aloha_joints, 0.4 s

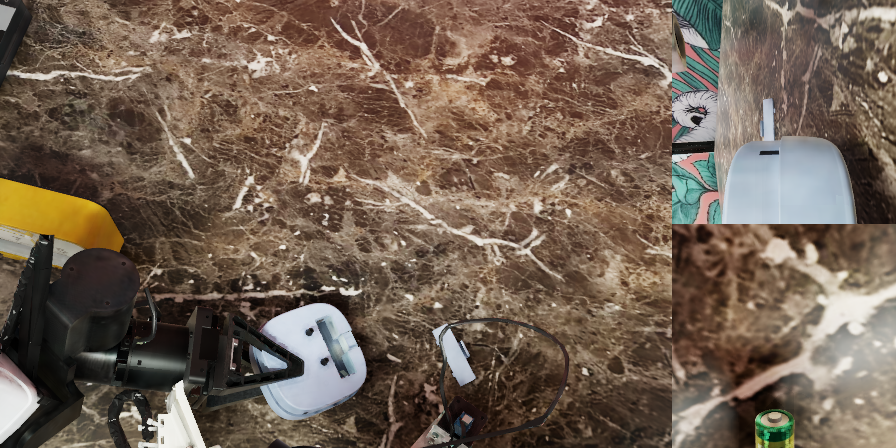R joints 71 96 53 -50 12 94, 111 -70 21, 17 -10 -98, -37 -93 3, 13. L joints -28 102 11 60 48 104, 199 56 44, 16 -93 -33, -23 29 -93, 38. Camera 124 -13 754, 30 8 -95, 25 -97 0
[-0.486, 1.774, 0.199, 1.055, 0.835, 1.812, 0.40, 1.237, 1.684, 0.926, -0.865, 0.204, 1.634, 0.13]

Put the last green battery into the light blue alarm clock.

[-0.485, 1.793, 0.196, 1.052, 0.826, 1.810, 0.23, 1.097, 1.554, 1.069, -1.025, 0.029, 1.181, 0.00]
